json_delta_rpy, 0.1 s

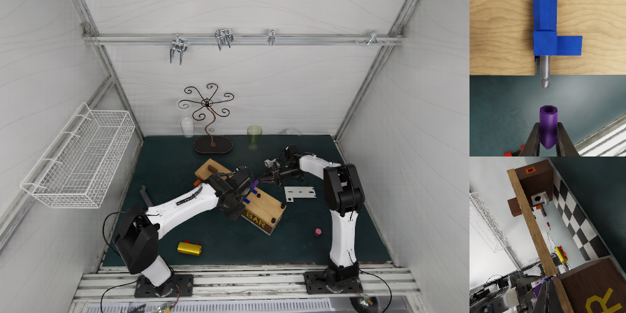R 388 -71 110, -15 95 -27, -24 -30 -92, 0. L 226 60 125, 17 -14 -97, -62 -78 1, 16. Camera -135 66 887, 64 -2 -76, -2 -100 1

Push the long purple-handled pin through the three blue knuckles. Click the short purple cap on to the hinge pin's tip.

{"right": {"position": {"x": 0.4, "y": -0.1, "z": -0.2}, "rotation": {"roll": 0.0, "pitch": 0.1, "yaw": -0.1}}, "left": {"grip": 0.00}}
